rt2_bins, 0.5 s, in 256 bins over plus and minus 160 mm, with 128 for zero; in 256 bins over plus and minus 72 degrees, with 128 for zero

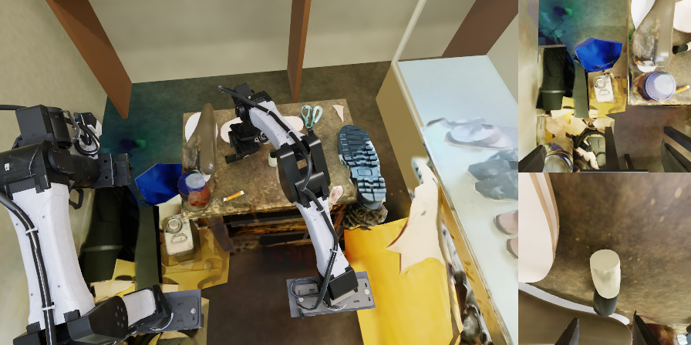R 457 -4 53, 2 37 -93, -94 -30 -14, 42. L 270 269 309, 45 -1 -89, 0 -100 1, 92. Camera -83 -43 896, 47 -3 -88, -10 -99 -2

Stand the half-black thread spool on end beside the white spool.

0 130 127 120 128 128 128 139 128 128 128 128 128 128 0
